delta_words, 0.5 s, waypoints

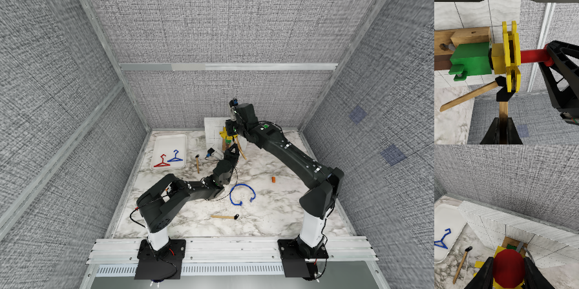R 65 481 535, -30 51 81, 93 -1 36, 33. L 89 559 454, 33 -8 94, 4 -99 -10, 10. Camera 796, 0 77 64, 100 0 0

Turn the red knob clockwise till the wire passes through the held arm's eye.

R right 1 down 1 away 1 tipaway 0 open 17 L right 0 tipaway 0 open 18
